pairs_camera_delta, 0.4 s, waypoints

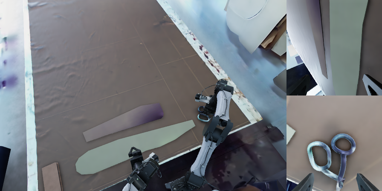R 438 90 1083, -2 50 86, 50 -74 45, 72. L -47 341 912, -24 -30 92, 19 92 35, 91. Camera 1063, 0 -50 -86

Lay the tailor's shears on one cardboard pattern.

R: position x=+10 y=+5 z=+8 rotation rx=-0.2 ry=-1.7 rz=-4.4 grip=-1 | L: grip=+1
